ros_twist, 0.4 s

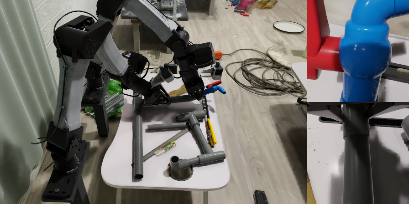R 302 118 30, 83 6 -55, 7 -100 0, 27. L 416 130 48, 36 7 -93, 18 -98 0, 33. Camera 275 -654 653, -3 77 -64, 100 4 0

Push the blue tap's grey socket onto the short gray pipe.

right_twist: {linear: {x: 0.000, y: 0.000, z: 0.000}, angular: {x: 0.00, y: 0.00, z: 0.00}}
right_gripper: {position: 0.000}
left_twist: {linear: {x: -0.009, y: 0.000, z: -0.011}, angular: {x: -0.03, y: 0.42, z: 0.01}}
left_gripper: {position: 0.000}
